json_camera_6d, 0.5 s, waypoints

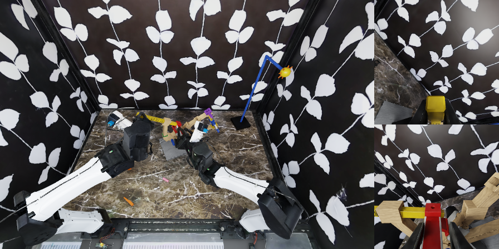R -21 26 772, -40 -71 58, 72 14 67, 33. L -182 -30 665, -16 -66 74, 59 -66 -46, 20. Camera 892, 1 -64 -77
{"right": {"position": [-0.021, 0.026, 0.772], "rotation": [0.564, -0.686, -0.459, 0.724, 0.145, 0.674], "gripper": 0.033}, "left": {"position": [-0.182, -0.030, 0.665], "rotation": [-0.791, -0.357, -0.497, 0.589, -0.663, -0.461], "gripper": 0.020}}

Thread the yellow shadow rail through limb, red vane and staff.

{"right": {"position": [-0.021, 0.026, 0.772], "rotation": [0.564, -0.686, -0.459, 0.724, 0.145, 0.674], "gripper": 0.032}, "left": {"position": [-0.171, -0.020, 0.673], "rotation": [-0.797, -0.335, -0.503, 0.577, -0.670, -0.467], "gripper": 0.017}}
